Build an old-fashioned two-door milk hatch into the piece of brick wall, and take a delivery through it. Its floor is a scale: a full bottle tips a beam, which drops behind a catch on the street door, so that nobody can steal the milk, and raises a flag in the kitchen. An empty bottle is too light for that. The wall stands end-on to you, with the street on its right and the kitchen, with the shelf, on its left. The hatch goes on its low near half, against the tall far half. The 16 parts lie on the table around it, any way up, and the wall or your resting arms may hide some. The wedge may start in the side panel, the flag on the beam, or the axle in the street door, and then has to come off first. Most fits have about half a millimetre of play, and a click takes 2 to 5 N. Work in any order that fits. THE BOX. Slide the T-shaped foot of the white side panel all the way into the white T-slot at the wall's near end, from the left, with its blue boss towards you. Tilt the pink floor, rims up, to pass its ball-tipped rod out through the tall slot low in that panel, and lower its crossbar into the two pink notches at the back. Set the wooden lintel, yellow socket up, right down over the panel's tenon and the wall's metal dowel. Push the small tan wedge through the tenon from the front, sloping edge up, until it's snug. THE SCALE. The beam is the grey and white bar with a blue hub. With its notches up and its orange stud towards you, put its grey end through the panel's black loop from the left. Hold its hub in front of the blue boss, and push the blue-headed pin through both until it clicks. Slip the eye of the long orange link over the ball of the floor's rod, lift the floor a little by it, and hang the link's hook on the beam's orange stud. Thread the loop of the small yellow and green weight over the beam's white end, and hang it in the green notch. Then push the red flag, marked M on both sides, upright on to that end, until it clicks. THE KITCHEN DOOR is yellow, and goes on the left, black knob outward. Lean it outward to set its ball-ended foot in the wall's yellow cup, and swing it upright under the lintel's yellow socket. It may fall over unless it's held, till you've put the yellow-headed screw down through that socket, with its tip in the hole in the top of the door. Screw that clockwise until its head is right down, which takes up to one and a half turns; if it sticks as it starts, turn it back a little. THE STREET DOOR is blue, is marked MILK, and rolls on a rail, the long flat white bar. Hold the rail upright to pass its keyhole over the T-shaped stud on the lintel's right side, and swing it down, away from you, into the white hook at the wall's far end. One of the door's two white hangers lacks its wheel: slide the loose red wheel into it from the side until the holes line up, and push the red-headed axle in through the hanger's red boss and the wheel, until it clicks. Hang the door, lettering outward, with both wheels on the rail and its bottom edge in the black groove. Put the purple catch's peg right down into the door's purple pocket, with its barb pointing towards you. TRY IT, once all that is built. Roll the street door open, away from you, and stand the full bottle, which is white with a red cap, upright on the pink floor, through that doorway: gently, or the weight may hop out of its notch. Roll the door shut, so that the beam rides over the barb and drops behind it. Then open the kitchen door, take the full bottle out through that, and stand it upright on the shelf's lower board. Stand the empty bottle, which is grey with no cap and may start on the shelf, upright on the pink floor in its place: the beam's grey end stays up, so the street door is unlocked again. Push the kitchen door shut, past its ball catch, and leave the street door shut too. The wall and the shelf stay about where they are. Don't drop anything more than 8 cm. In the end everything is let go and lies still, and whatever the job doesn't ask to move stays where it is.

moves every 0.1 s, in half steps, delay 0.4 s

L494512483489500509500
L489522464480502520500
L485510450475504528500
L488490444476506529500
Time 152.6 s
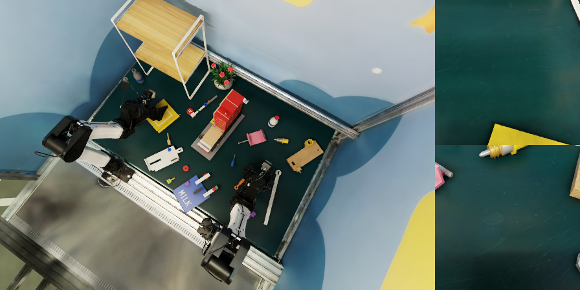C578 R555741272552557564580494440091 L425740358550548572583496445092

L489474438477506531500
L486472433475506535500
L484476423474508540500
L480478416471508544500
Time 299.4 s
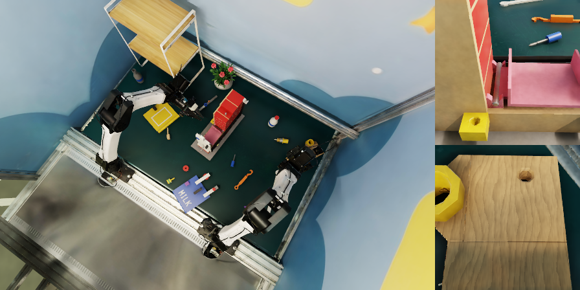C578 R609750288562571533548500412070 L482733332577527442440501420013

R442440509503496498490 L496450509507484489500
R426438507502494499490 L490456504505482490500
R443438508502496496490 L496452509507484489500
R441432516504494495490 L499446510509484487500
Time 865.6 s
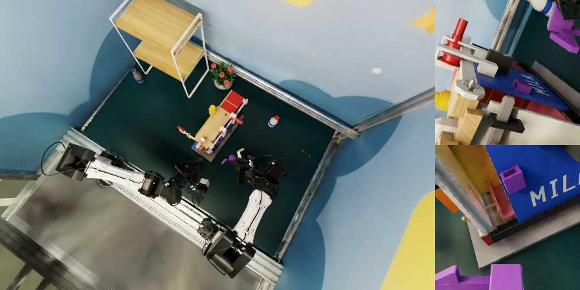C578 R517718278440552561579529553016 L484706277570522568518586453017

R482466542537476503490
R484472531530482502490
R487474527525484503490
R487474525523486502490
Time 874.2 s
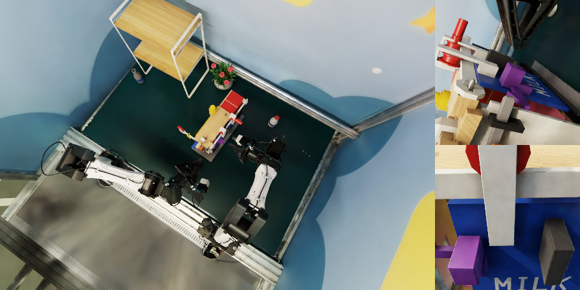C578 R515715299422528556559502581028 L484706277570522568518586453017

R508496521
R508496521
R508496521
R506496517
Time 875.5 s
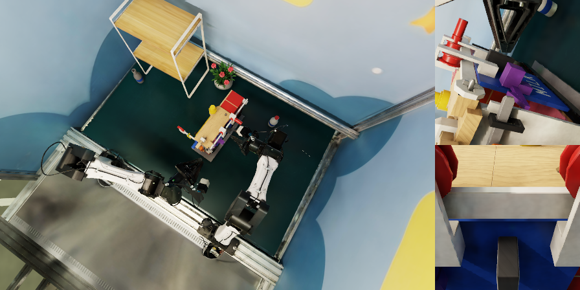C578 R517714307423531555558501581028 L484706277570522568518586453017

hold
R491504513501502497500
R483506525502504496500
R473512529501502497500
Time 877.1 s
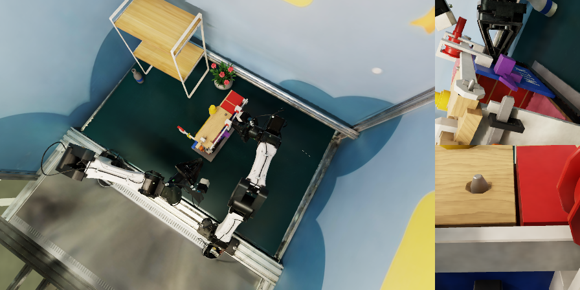C578 R518717323422533554558504581028 L484706277570522568518586453017

R522498512508502497500
R522496512508502497500
R524496516508502497500
R521496510506502498500
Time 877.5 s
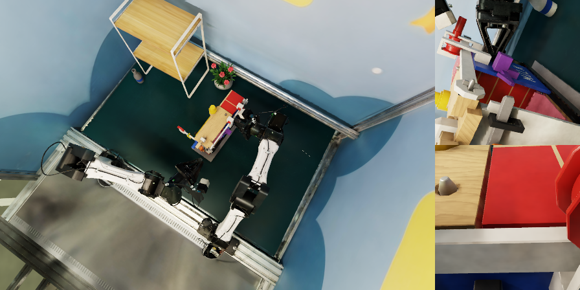C578 R520717325422534553558505581028 L484706277570522568518586453017

R518496505
R514496500
R512496500
R512496500
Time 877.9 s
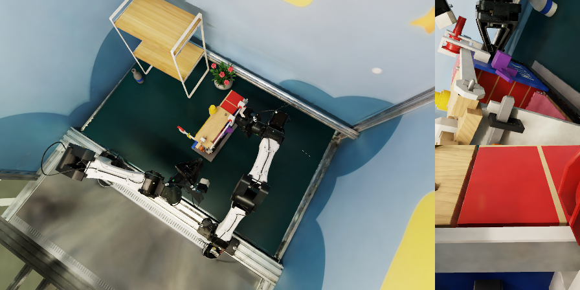C578 R521717327423534554558503581028 L484706277570522568518586453017

R512496500
R512496500
R509496499
R503496501
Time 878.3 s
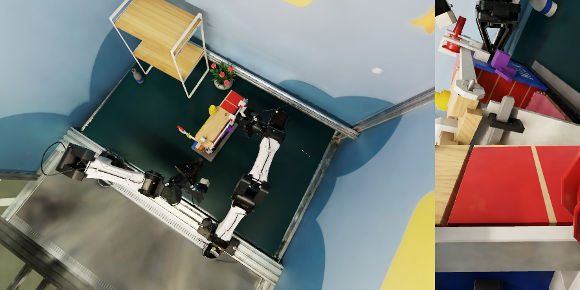C578 R522717328423533554558503581028 L484706277570522568518586453017

hold
hold
hold
hold
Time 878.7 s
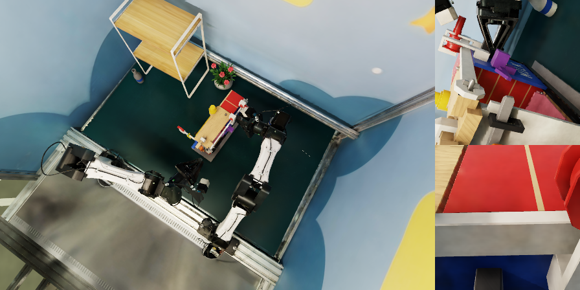C578 R524717327424533555559503580028 L484706277570522568518586453017

hold
hold
hold
hold
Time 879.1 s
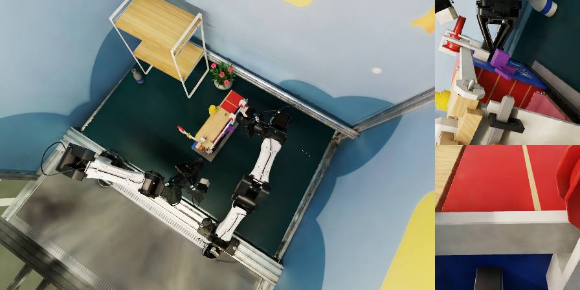C578 R524717328424533556559502580028 L484706277570522568518586453017

hold
R503500505
R506500510
R508502509
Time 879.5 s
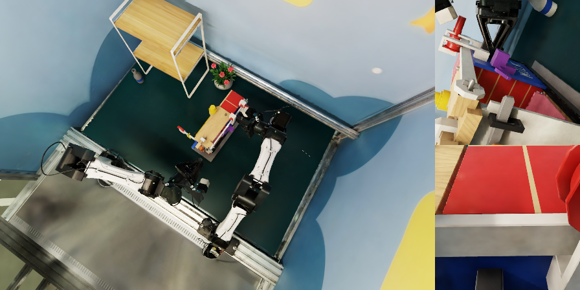C578 R524717328424533556559502581028 L484706277570522568518586453017

R508504509
R507508507
R507506507
R504506502
R506506501
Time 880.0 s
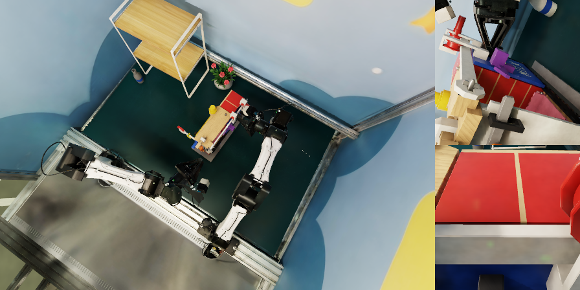C578 R524716329424532556559500581028 L484706277570522568518586453017

R506506501
R506506501
R506506501
R506506501
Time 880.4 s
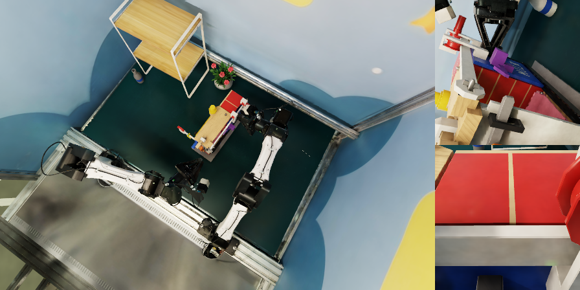C578 R525716330423532555558501581028 L484706277570522568518586453017

R504506502
R504506502
R504506502
R504506502
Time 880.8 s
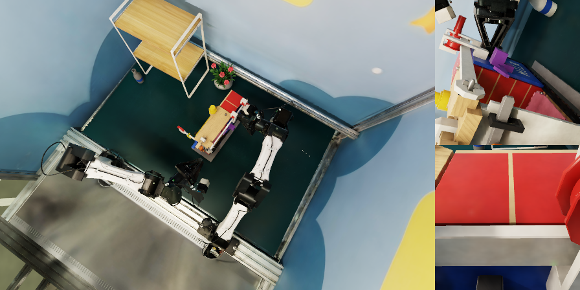C578 R525716330423532555558502581028 L484706277570522568518586453017

R504506502
R504506502
R500500500500500500500
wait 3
R506500487
R513498475501500497500
R511500469
R507500467496498500500
R518484460
R525464458499496503500
R549468464508502505500
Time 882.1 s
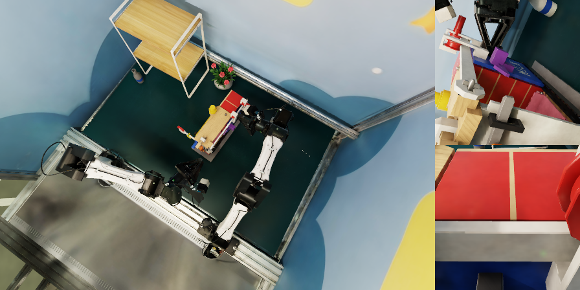C578 R526716329423532555558500581028 L484706277570522568518586453017

R564486466511508510500
R567500472512510516500
R567510479513510518500
R566514484516510518500
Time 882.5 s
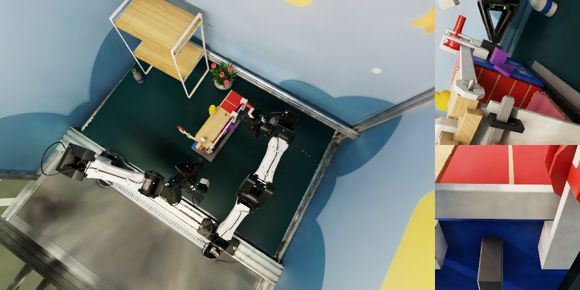C578 R531715326424533556559498581028 L484706277570522568518586453017

R565516487517510520500
R546508490513508518500
R549506488513508518508
R552506488512508519508
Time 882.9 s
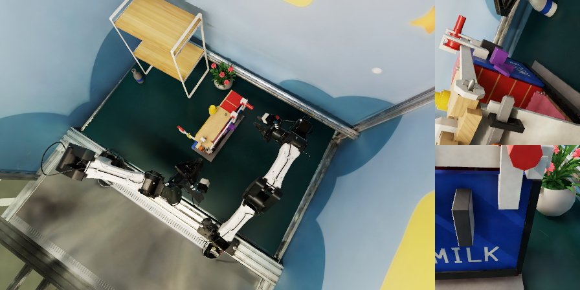C578 R546716323429528564565494575028 L484706277570522568518586453017

R564510485513510520505
R545508485509508518500
R546512483507508519500
R546506487511506517500
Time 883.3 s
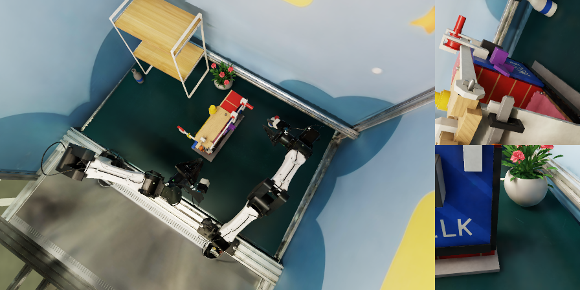C578 R557720321433521571571492570033 L484706277570522568518586453017

R549500488511506514500
R548504486511506514500
R541504483509506514505
R534502486508504512505
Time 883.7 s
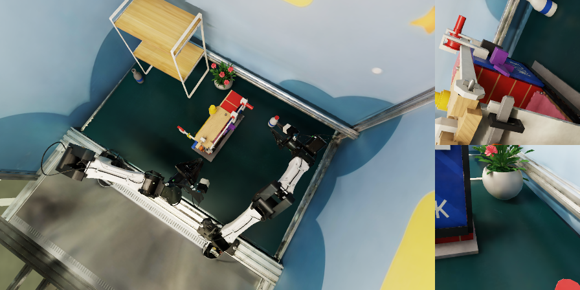C578 R567724319438515577577494563035 L484706277570522568518586453017

R514494491505500508500
R509492492504500507500
R506494491503498508500
R504500491502498506500
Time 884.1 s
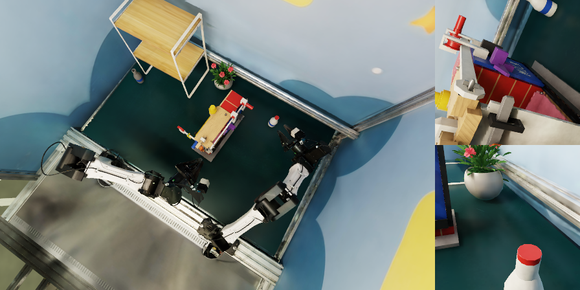C578 R575727317443509581581496558037 L484706277570522568518586453017

R505508490500500507500
R504506491500500507500
R501504490499500506500
R501508490497500507500
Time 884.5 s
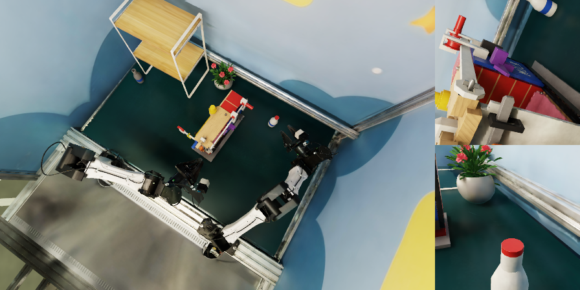C578 R580727317445504583583496556040 L484706277570522568518586453017

R502512492497500507500
R500512493497500507500
R498512494497500507500
R495504496
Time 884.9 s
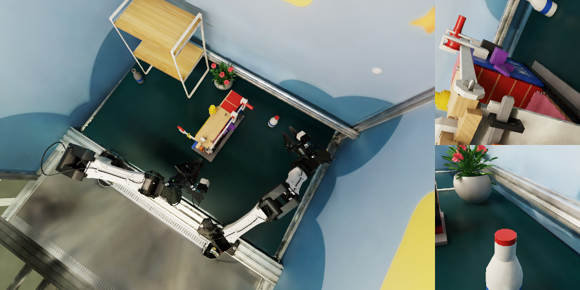C578 R582729316446503584584497554040 L484706277570522568518586453017

R493496497
R493496497
R493498497
R493500497
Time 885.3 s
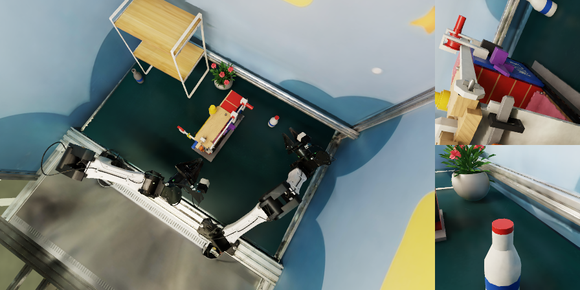C578 R583731315446502584584499554040 L484706277570522568518586453017

R494498499
R497494499
R497492499
R498492501
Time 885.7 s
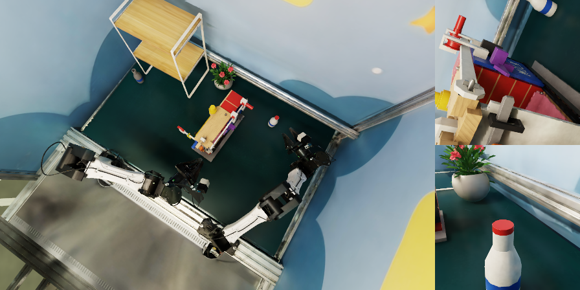C578 R583731315446502584584500554040 L484706277570522568518586453017

R498492501
R500490500
R498490501
R500490500
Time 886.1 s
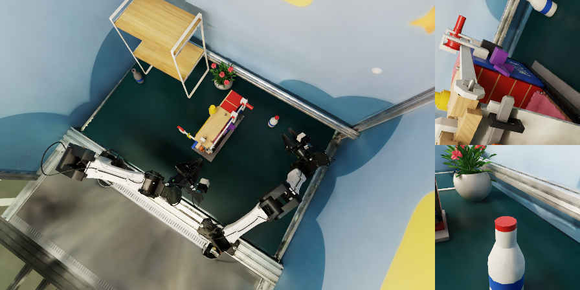C578 R582732315446502584584502554040 L484706277570522568518586453017

R501490502
R501490502
R501490502
R501490502
R501490502
R501490502
R500492500
R500492500
R500494500
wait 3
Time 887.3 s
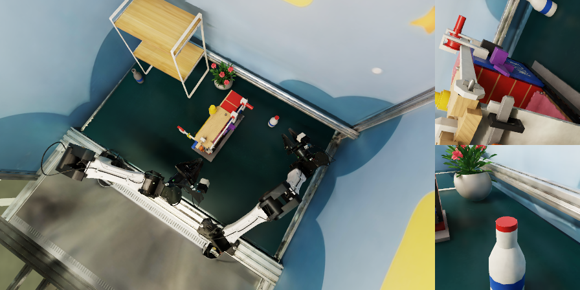C578 R582731315446502584584502554040 L484706277570522568518586453017

hold
R487500527
R472500553501502502500
R477500553
R468506561
R470520554
R481528548496506505500
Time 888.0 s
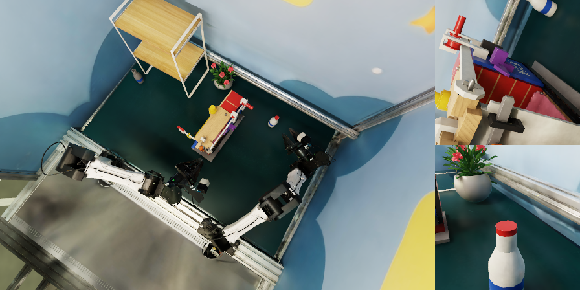C578 R582730315446502584584501554040 L484706277570522568518586453017

R492532536496506505500
R494534532496506505500
R494542528494504506500
R493548526494504509500
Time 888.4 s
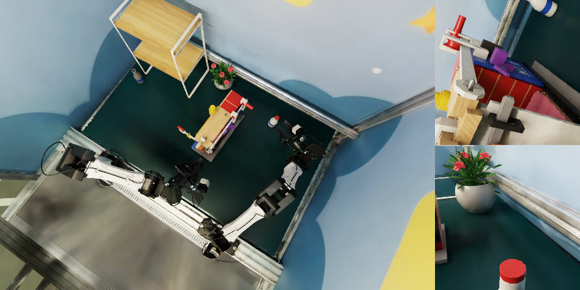C578 R576727322444501583583499556040 L484706277570522568518586453017

R492552524494504509500
R492554524494504509500
R493552523493504507500
R493548523494504506500
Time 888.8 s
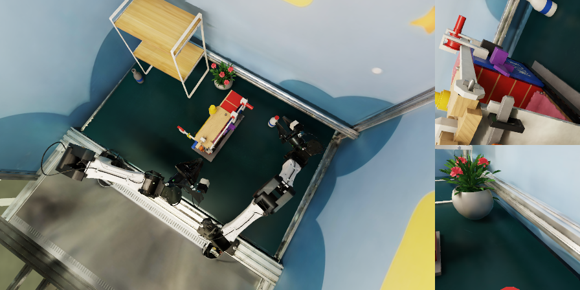C578 R573724327444501583583496556040 L484706277570522568518586453017

R495546522494504506500
R497548518494504506500
R501552513494504506500
R504554510493504507500
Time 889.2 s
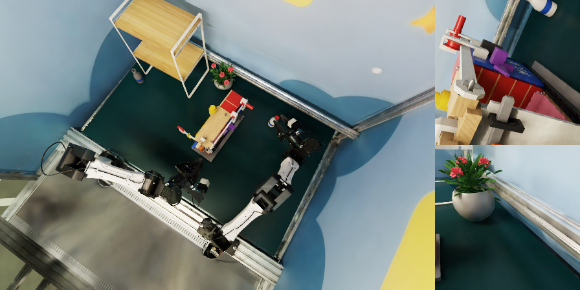C578 R572725329444501583583498556040 L484706277570522568518586453017

R505554508493504507500
R505552508493504507500
R505552508493504507500
R502548506494504506500
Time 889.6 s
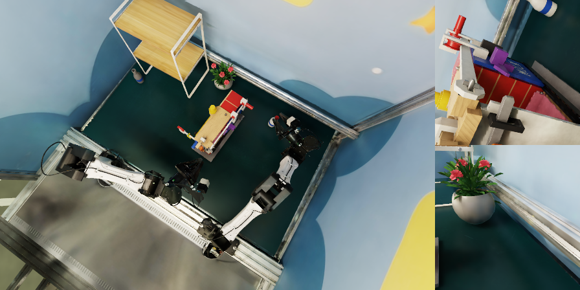C578 R570724331443501582582497557040 L484706277570522568518586453017

R500532504496502505500
R498510504
R498496501
R500490500
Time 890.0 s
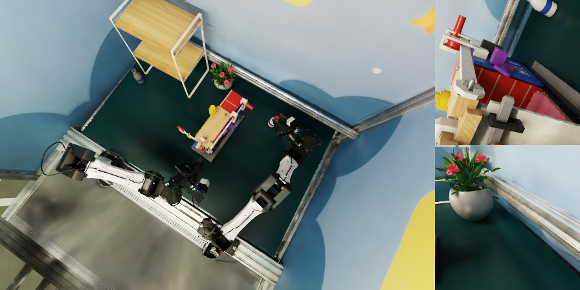C578 R571727331444501583583498556040 L484706277570522568518586453017

R500490500
R500492500
R500492500
R500494500
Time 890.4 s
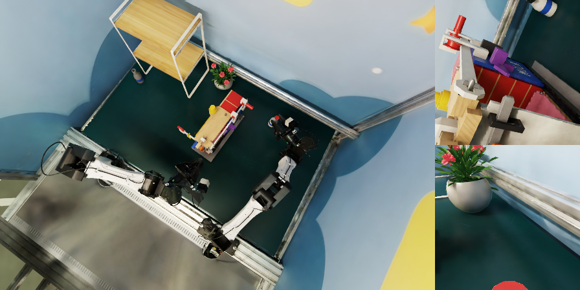C578 R571732332445502583583502555040 L484706277570522568518586453017

R500496500
hold
hold
hold
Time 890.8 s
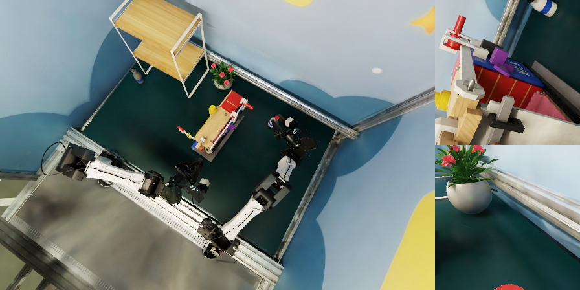C578 R571732332445501583583501555040 L484706277570522568518586453017

hold
R499496498500500500482
R501496497499502498482
R501496497499502498468
R501496497497502499477
R498496497498500501480
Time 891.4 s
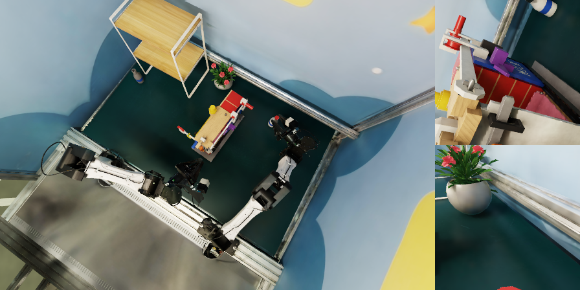C578 R571731332445501583583501555040 L484706277570522568518586453017

R498496497498500501480
R498496497498500501480
R498496497
R499496498
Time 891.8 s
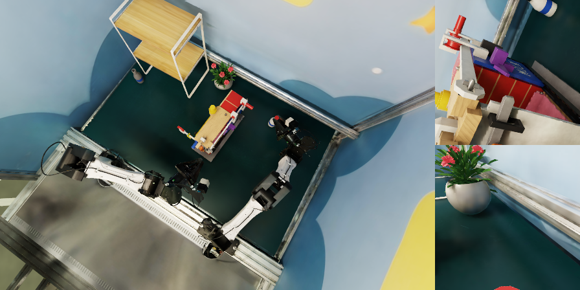C578 R571731332445501584584501555020 L484706277570522568518586453017

R499496498
R499496498
R499496498
R500496500
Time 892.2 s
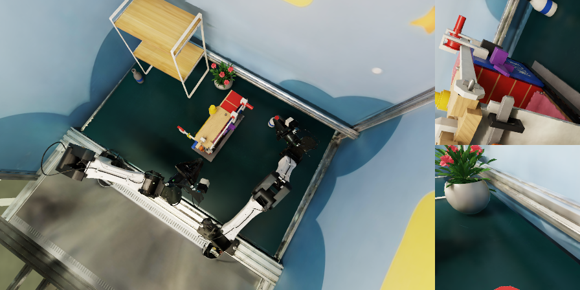C578 R571731332446502584584501554020 L484706277570522568518586453017

R500496500
R502496499
R500496500
hold
hold
hold
hold
R500496500
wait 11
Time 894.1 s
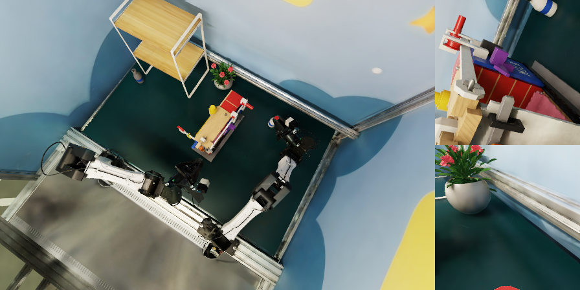C578 R571731332446502584584502554020 L484706277570522568518586453017

R495466496502500496490
R490436492504500495490
R463432476507498493490
R441432464513496487490
R429446460515494486490
R423464461515494486490
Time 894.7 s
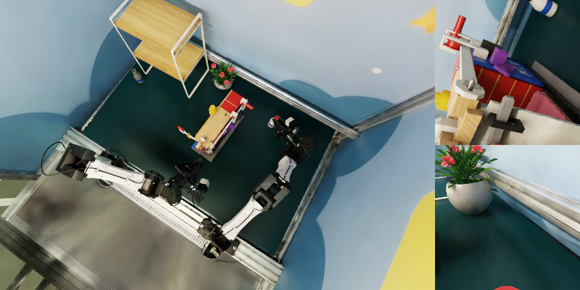C578 R570731332445502584584504555020 L484706277570522568518586453017

R418474460513494487490
R418478457511494488490
R419474454511494488490
R422470455513494487490
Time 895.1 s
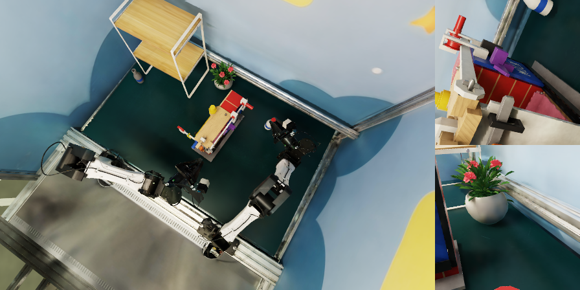C578 R563723326444503583583504556020 L484706277570522568518586453017

R420472456516494488490
R420476456516494488490
R419478454514496489490
R419478454511496491490
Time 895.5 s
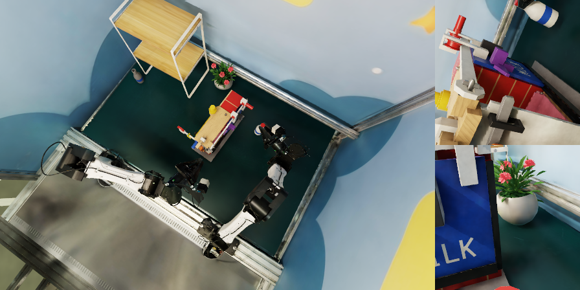C578 R551723320441503580580506559020 L484706277570522568518586453017

R421476453511496491490
R423478457511496491490
R428484458511498491490
R448490471509500492490
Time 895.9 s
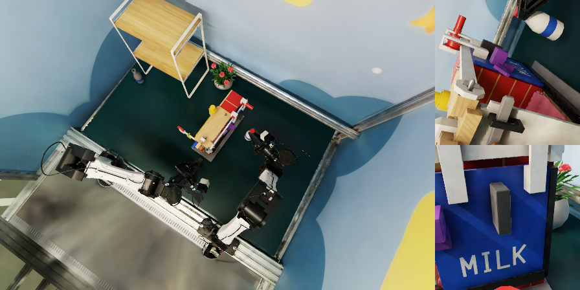C578 R537721311437503578578505563020 L484706277570522568518586453017

R459492476509502492490
R467494481509502492490
R466496479509502492490
R467496481509502492490
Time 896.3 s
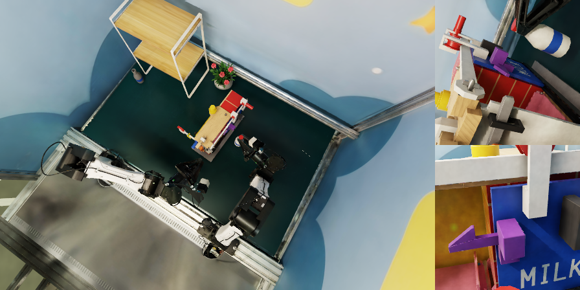C578 R524718303433503574574505567020 L484706277570522568518586453017

R473496484509504492490
R481496488510504494490
R483498492512504492490
R483498492510504494490
